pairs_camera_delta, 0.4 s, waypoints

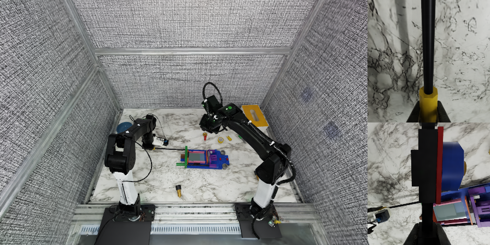R 113 31 828, -24 29 93, 87 48 7, 18. L -211 161 968, -5 63 78, -3 78 -63, 16. Camera 897, -1 -64 -77

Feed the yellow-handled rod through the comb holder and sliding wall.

R: position x=-52 y=+127 z=+26 rotation rx=-1.7 ry=+4.4 rz=-19.0 grip=-18 | L: position x=+0 y=+0 z=+0 rotation rx=-0.6 ry=-0.1 rz=-0.6 grip=-16
